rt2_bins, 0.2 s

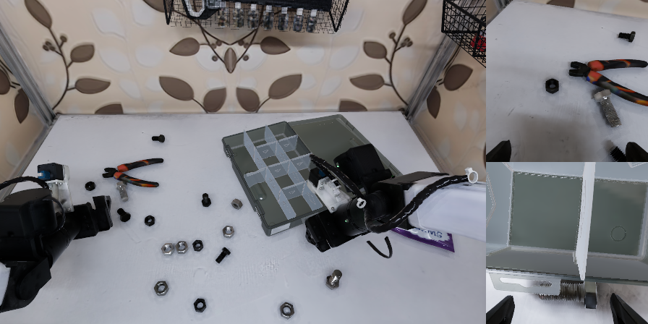R 311 -201 29, 32 18 -93, 42 -91 -3, 82. L 363 313 62, 85 11 -52, 15 -99 5, 94. Camera 10 -13 571, 68 -2 -74, -3 -100 0

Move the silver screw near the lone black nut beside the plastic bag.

0 128 128 125 128 128 127 36 128 128 128 128 128 128 0
